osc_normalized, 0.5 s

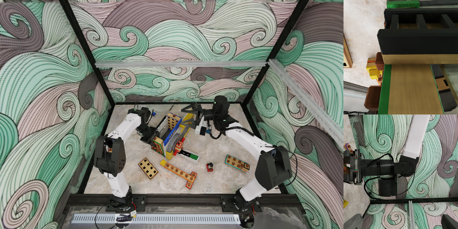R 319 1 344, -10 100 -2, 7 3 100, 88. L 294 156 130, -16 -44 -88, 85 -51 10, 43. Camera -116 52 876, 65 1 -76, 0 -100 -1

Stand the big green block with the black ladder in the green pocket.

[0.000, 0.000, 0.000, 0.000, 0.000, 0.000, -0.83, 0.029, -0.030, -0.024, 0.091, 0.070, -0.005, 1.00]
